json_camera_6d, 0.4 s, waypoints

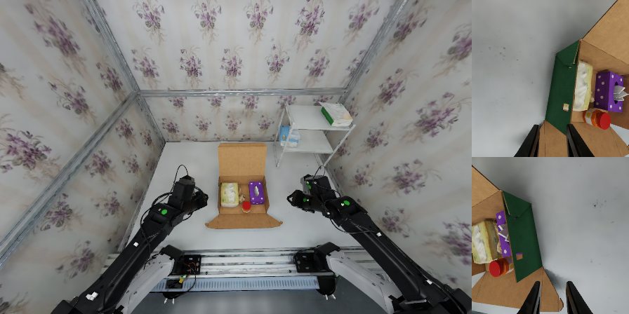R 257 194 678, -29 17 94, 89 41 20, 27. L -147 188 676, 28 5 96, 87 -43 -23, 28. Camera 788, 1 -64 -77
{"right": {"position": [0.257, 0.194, 0.678], "rotation": [0.357, -0.896, 0.265, 0.890, 0.412, 0.196], "gripper": 0.027}, "left": {"position": [-0.147, 0.188, 0.676], "rotation": [-0.398, -0.904, 0.158, 0.874, -0.426, -0.232], "gripper": 0.028}}

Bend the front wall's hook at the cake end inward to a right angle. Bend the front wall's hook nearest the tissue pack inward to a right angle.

{"right": {"position": [0.260, 0.270, 0.654], "rotation": [0.505, -0.738, 0.447, 0.703, 0.653, 0.283], "gripper": 0.028}, "left": {"position": [-0.170, 0.274, 0.639], "rotation": [-0.526, -0.732, 0.433, 0.689, -0.666, -0.288], "gripper": 0.028}}
